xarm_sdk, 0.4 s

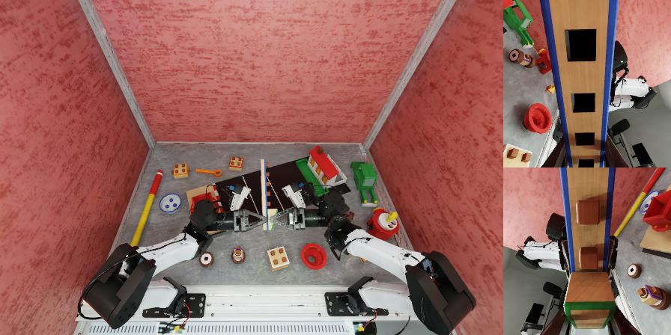R 201 -19 231, -1 100 -4, 45 -3 -89, 31. L 201 12 230, 3 -100 4, -45 2 89, 31. Camera -119 58 886, 63 -1 -78, -1 -100 1
right.set_servo_cartesian([201.2, -19.1, 230.8, -92.6, -26.8, 1.9])
right.set_gripper_position(282)
left.set_servo_cartesian([200.5, 11.9, 229.6, 87.6, -26.9, 2.6])
left.set_gripper_position(284)

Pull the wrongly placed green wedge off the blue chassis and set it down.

right.set_servo_cartesian([210.1, -32.8, 249.7, -92.0, -29.6, -1.8])
right.set_gripper_position(0)
left.set_servo_cartesian([208.5, 25.2, 244.5, 87.6, -29.4, 5.6])
left.set_gripper_position(0)
